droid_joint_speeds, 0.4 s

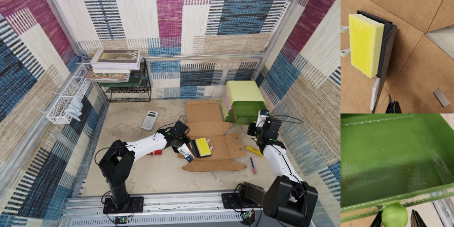R joints -22 67 42 -8 -4 -2, 345 -433 178, 79 -25 -56, -30 -95 0, 33. L joints -47 103 72 -28 8 106, 281 -38 92, 22 -47 -85, -36 77 -52, 0. Camera -109 46 883, 63 0 -78, -3 -100 -3

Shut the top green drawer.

[0.10, 0.42, 0.28, 0.15, 0.09, 0.06, 0.66, 0.00, 0.00, 0.00, 0.00, 0.00, 0.00, 1.00]
